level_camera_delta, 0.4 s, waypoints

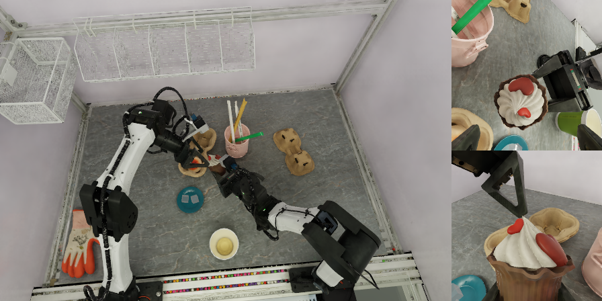R -40 774 304, -66 26 70, 74 9 66, 42. L -90 718 324, 78 60 -17, 28 -58 -77, 91. Camera 895, -2 90 43, 100 2 0

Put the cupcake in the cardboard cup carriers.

R499498497501497502497 L499501501502499497499
